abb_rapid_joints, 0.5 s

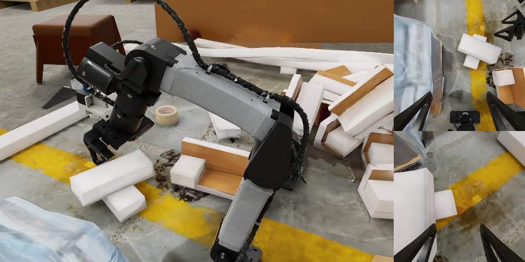R joints 25 143 141 -54 -22 -28, 528 78 139, 32 55 -77, 86 -51 -1, 74. L joints 14 77 98 -83 7 11, 279 277 310, 49 -1 -87, 2 -100 2, 93. Camera -143 626 684, 44 -72 -54, -85 -52 0
T_ROB_R: MoveAbsJ [24.6,143.2,141.4,-54.1,-21.6,-28.3], vmax, fine, tool0;
T_ROB_R: g_MoveTo 74.0;
T_ROB_L: MoveAbsJ [13.9,77.2,98.4,-82.8,7.0,10.7], vmax, fine, tool0;
T_ROB_L: g_MoveTo 93.2;

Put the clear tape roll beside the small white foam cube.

T_ROB_R: MoveAbsJ [9.4,144.5,142.1,-58.6,-18.1,-27.9], vmax, fine, tool0;
T_ROB_R: g_MoveTo 56.5;
